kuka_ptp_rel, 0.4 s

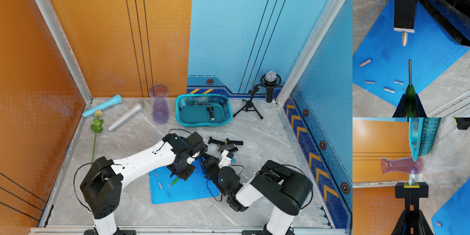R joints 46 103 19 77 17 91, 313 -58 104, 87 47 -12, -9 -8 -99, 16. L joints -52 102 83 -65 -1 -11, 223 29 110, 9 -9 -99, -65 -76 1, 11. Camera -132 55 900, 64 0 -77, 0 -100 1

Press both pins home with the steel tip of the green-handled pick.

R: PTP_REL {A1 0.02, A2 0.10, A3 -0.16, A4 0.26, A5 0.01, A6 0.00}
R: GRIP(0.0)
L: PTP_REL {A1 0.02, A2 0.01, A3 -0.26, A4 0.18, A5 0.01, A6 0.02}
L: GRIP(0.0)
